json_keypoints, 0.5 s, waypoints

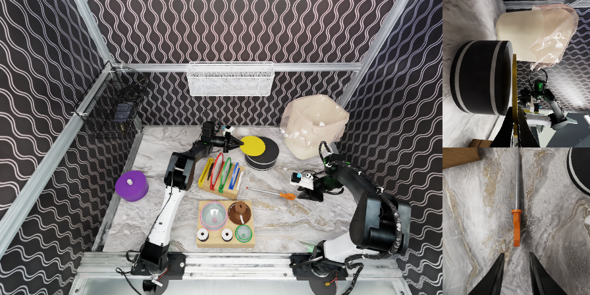R 263 -278 76, 12 47 -88, 97 -25 0, 32. L 523 -34 98, -9 -99 -8, 2 -8 100, 5. Camera -130 56 870, 63 1 -77, 1 -100 -1
{"right": {"points": [248.0, -333.8, 180.7, 237.5, -271.4, 75.5, 288.2, -284.5, 75.7]}, "left": {"points": [533.6, 85.1, 107.2, 523.5, -35.1, 110.4, 523.1, -33.2, 85.7]}}

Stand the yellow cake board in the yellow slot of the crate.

{"right": {"points": [248.0, -333.8, 180.7, 236.9, -271.3, 75.4, 288.9, -284.8, 75.6]}, "left": {"points": [518.6, 115.1, 213.2, 505.9, -4.2, 223.3, 511.1, -4.7, 204.0]}}
